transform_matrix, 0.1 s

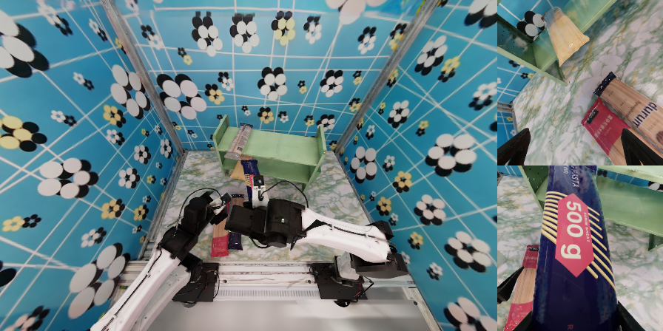R 185 37 301, 73 7 -69, 11 -99 2, 60. L 250 208 188, 81 -25 -53, -55 -64 -54, 88. Camera -45 66 794, 64 1 -77, 0 -100 -1
right matrix: 0.680 0.106 0.725 0.185 0.085 -0.994 0.066 0.037 0.728 0.017 -0.685 0.301; gripper: 0.060
left matrix: 0.203 -0.547 0.812 0.250 -0.722 -0.644 -0.254 0.208 0.662 -0.535 -0.525 0.188; gripper: 0.088

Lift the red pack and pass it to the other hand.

right matrix: 0.596 0.071 0.800 0.197 0.045 -0.997 0.055 0.029 0.802 0.004 -0.598 0.330; gripper: 0.037
left matrix: 0.549 -0.414 0.726 0.229 -0.498 -0.860 -0.113 0.218 0.671 -0.300 -0.678 0.150
